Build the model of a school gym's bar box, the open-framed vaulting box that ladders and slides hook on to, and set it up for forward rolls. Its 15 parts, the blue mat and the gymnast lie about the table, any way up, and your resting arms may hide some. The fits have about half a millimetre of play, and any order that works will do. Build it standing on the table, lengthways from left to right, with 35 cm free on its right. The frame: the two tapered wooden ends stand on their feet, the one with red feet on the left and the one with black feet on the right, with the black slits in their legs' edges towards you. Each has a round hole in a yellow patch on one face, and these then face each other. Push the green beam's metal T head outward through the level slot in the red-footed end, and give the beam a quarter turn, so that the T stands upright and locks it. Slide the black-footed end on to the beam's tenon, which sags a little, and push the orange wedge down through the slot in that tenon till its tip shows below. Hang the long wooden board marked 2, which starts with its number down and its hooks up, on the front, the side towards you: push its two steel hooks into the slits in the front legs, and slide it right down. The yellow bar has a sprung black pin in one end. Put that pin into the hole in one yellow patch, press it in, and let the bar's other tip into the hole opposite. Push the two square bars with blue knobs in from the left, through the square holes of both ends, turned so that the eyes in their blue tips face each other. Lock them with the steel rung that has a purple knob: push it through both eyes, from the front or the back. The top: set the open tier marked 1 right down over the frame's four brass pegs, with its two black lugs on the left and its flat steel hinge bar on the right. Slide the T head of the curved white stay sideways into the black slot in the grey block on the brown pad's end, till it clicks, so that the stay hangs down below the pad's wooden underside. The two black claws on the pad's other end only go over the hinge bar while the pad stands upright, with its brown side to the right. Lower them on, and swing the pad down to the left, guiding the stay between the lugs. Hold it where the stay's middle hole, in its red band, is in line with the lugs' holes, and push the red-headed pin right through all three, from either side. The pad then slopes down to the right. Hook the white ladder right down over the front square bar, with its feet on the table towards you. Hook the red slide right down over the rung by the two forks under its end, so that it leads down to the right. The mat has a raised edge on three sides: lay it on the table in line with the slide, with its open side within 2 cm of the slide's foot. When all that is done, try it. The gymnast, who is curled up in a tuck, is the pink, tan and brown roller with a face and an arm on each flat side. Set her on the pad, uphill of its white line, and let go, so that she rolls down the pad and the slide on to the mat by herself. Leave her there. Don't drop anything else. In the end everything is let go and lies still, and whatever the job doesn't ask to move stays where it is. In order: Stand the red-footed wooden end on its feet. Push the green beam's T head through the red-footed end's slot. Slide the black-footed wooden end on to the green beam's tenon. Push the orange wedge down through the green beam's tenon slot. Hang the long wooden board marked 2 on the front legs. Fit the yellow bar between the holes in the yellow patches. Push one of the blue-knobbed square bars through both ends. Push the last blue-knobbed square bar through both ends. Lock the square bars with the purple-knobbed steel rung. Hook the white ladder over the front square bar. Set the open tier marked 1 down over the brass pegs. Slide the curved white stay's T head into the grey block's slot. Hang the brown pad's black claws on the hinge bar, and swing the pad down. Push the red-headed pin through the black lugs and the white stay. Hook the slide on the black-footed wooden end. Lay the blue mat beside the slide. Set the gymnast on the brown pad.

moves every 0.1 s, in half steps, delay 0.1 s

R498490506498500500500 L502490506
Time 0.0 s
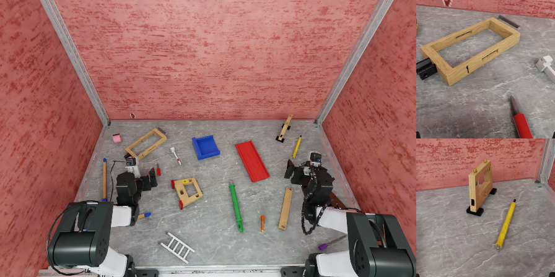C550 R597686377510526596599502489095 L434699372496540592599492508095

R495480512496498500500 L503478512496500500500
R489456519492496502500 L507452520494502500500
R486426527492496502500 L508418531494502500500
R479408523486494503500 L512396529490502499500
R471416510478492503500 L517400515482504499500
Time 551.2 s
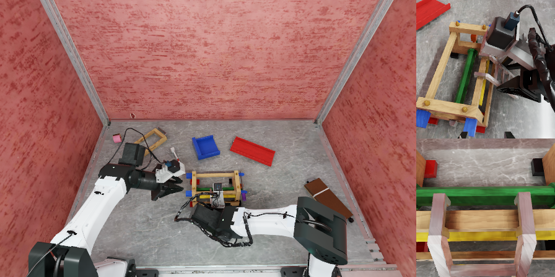C550 R511707338498573569600499504047 L481670339581557516520499402025

hold
R500502500
R500504500
R500508500
R500510500
R500514500
R500518500
R500514500
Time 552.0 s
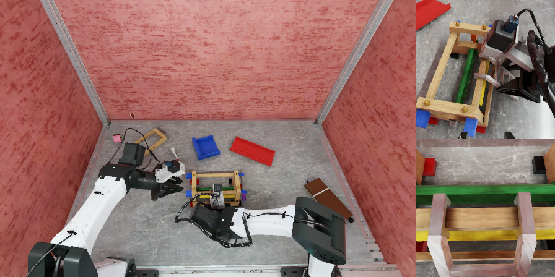C550 R511708338498573569600499504047 L481669339581557516520499402025

R500508500
hold
hold
hold
R500502500500500502519 L493500516500496502500
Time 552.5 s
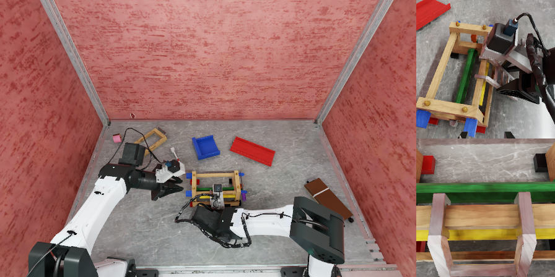C550 R511709338498573569600499504047 L481669339581557516520499402025

R500502500500500502519 L488500533498492502500
R500502498500500502518 L477504559496486504500
L466508574496482504500
L462510572496482506500
L458512574496480506500
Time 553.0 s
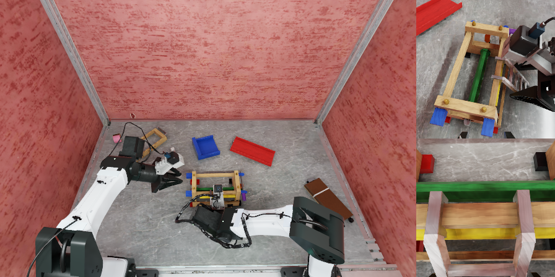C550 R511710338498573569600499504065 L479669348580557519525497403025

L454514574496480508500
L449518581494478508500
L459516558496484508500
R500496496 L457520556496484508500
R498492494 L451522557494482508500
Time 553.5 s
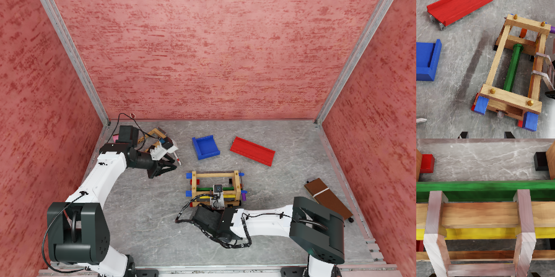C550 R511710338498573569600499504065 L472671362577559525535495406025

R499488490 L442526571494478508500
R500488492 L453524554494482506500
R501480486 L451526549494484506500
R501472478 L447526553494484506500
R500464472 L436530567494480508500
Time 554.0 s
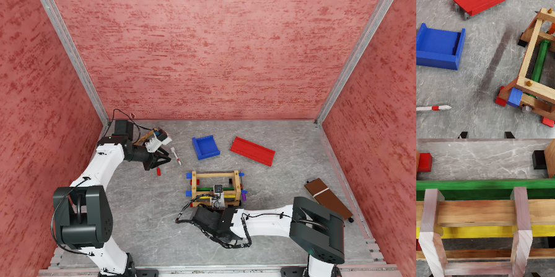C550 R512710338498573568600499504065 L465674373573561530543493410025

R497462478 L447530545494484508500
R495450482504500504500 L448532541492484508500
R493438482506498506500 L441532545494482506500
R489428479508498508500 L431538558492480506500
R489434485508498508500 L442536541492482506500
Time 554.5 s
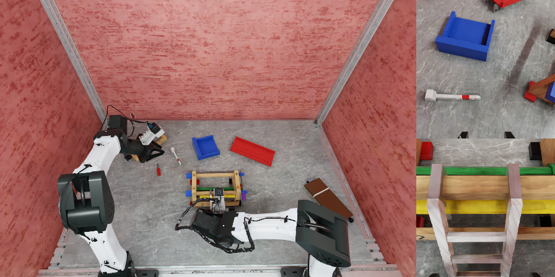C550 R512707333498574567600498506065 L456679384569563535551491415025

R488428493513496511500 L442538539492484506500
R488422497517494513500 L440538537494484506500
R486410499521490515500 L427542548494480506500
R490424499519492511500 L438538535492484506500
R492432506523490511500 L438542533492484506500
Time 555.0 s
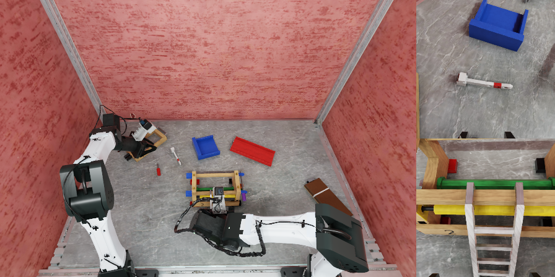C550 R510697331490571570599505510065 L445685393565564540559489420025

R490436507526486509500 L436542533492484506500
R488430507531484514500 L426548536492480506500
R484432507527486514500 L437544525492484506500
R481436509531486516500 L435546522492484506500
R481444511535486514500 L432546526492484506500
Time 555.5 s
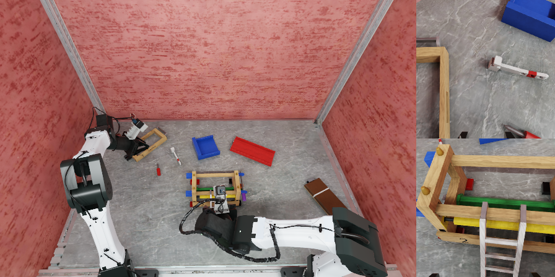C550 R509691331480562575598508519065 L435692400561566543566487426025

R486452507535486514500 L432546528492484506500
R486454507541486514500 L433548520492484506500
R486456507545486518500 L439546513492484506500
R498462506549488517500 L458532506494490506500
R504462504549490519500 L472520504496492504500
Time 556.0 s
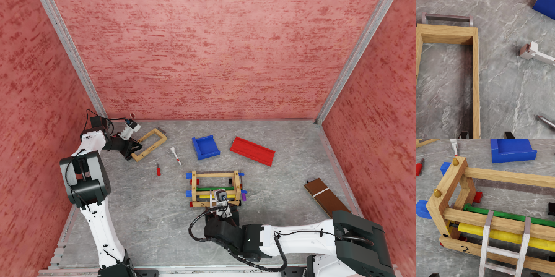C550 R510692332471549582595504531065 L425699404557568546572485432025

R514458503549494519500 L482514501496496504500
R518454501547496519500 L484512499496496504500
R510454501537500518500 L484512497496496504500
R510454499529502518500 L486516493494496504500
R508452498525502517500 L486516493494496504500
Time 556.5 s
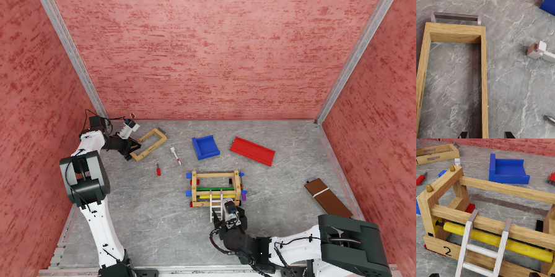C550 R516694331465529589593497537065 L424699406557568547572486432025

R516460497521502515500 L486516493494496504500
R516468497519502511500 L486516493494496504500
R510470497515502511500 L486516493494496504500
R508472496513502511500 L486516493494496504500
R508472496511502511500 L486516493494496504500
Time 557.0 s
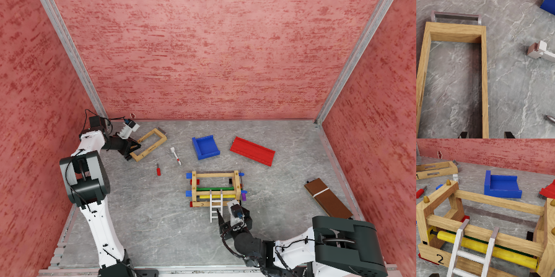C550 R519691331464519591593496537065 L424699406556568547572486432025

R512476497512502509500 L488516493494496502500
R508478496510502509500 L488514493496496502500
R502480496508502508500 L490512493
R498480496506502508500 L492512494
R496482496506502508500 L494510494
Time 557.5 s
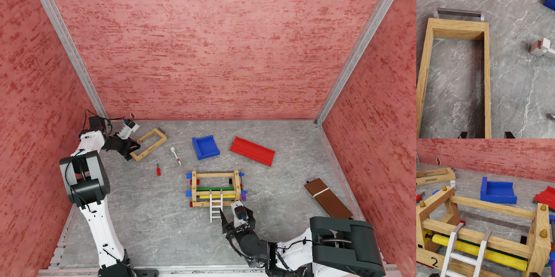C550 R522690331464515592593495537065 L423699405555569547573487433025

R496486498504502506500 L494510494
R496486498504502506500 L494510494
R496486498504500506500 L494510494
R496486498504500506500 L494510494
R496488498502500506500 L496510494
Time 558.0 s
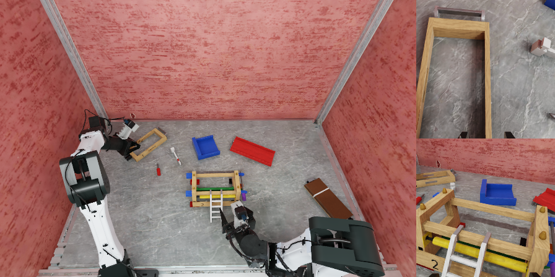C550 R522689331465514593593495536065 L423700405555569547573487433025

R496490496502500506500 L498510494
R496490498502500506500 L500506496
R496490498502500506500
R496490498502500506500
R496490496502500506500
R496490498502500506500
R496490498
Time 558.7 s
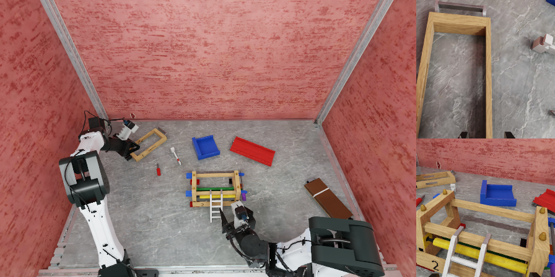C550 R522689331465513593593495536065 L422701405555570546574486434025

R496492498
R498492498
R496492498
R496492498
R496492498
R498492498
R498492498
R496492498
R496492498
R496492498
R496492498 L515518511
R496492498 L533536524
R498492498 L546552533
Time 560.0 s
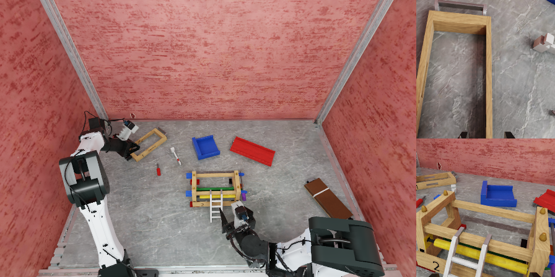C550 R521688331464513593593496536065 L422702405554570547574486435025

R498494498 L554560537
R498496500 L546552531
L533540528
L525528525
L517522521
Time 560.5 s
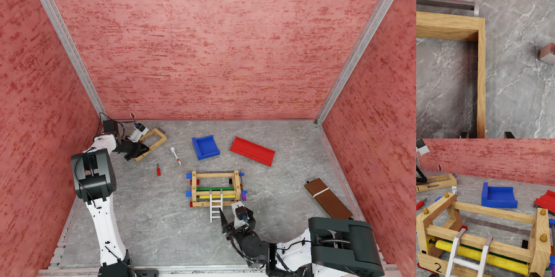C550 R521688330464512593593497536065 L431710410555570545574485434025

L517522519
L519522517
L521522517
L517516513
L515514515
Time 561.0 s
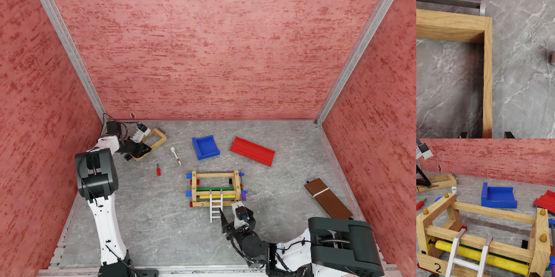C550 R521688331464512593593497536065 L432714412554570546575485435025

L515510517
L517512519
L519512519
L515508517
L511500517
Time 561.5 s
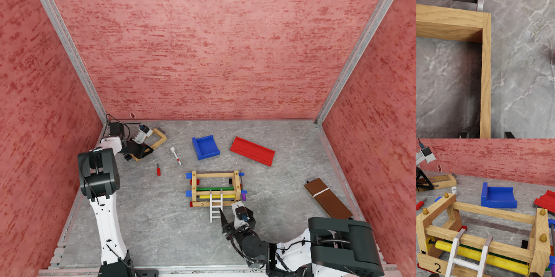C550 R521688331464512593593497536065 L434717412554571545575484435025

L507496516
L507496514
L507496514
L507496514
L507496514
L507496514
L507496514
L507498512
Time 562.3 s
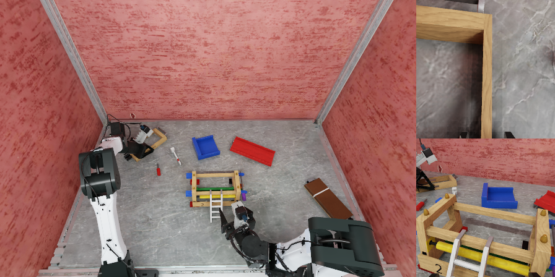C550 R521688331464512593593497536065 L434717413554570546575485435025

L506498506
L502498504
hold
hold
L500498502500502500475
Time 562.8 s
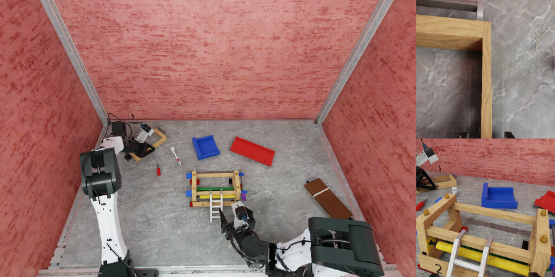C550 R521688331464512593593497536065 L435717414554570546574486435025

L500500502500502500475
L500500500500500500491
L500500496498500500494
L500500496498500500494
L500500496498502500494
hold
L500500496
